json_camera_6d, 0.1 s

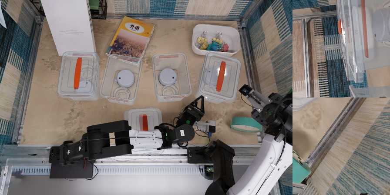R 420 30 645, 38 -17 91, 56 -74 -37, 40. L 214 16 762, 53 -77 34, -13 32 94, 62. Camera 877, 3 -29 -96
{"right": {"position": [0.420, 0.030, 0.645], "rotation": [-0.735, -0.654, 0.182, 0.564, -0.737, -0.373], "gripper": 0.040}, "left": {"position": [0.214, 0.016, 0.762], "rotation": [0.836, 0.545, -0.069, -0.134, 0.324, 0.937], "gripper": 0.062}}

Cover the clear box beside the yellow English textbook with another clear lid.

{"right": {"position": [0.399, 0.032, 0.654], "rotation": [-0.709, -0.683, 0.174, 0.584, -0.708, -0.397], "gripper": 0.040}, "left": {"position": [0.197, 0.013, 0.731], "rotation": [0.808, 0.578, -0.118, -0.086, 0.314, 0.945], "gripper": 0.062}}
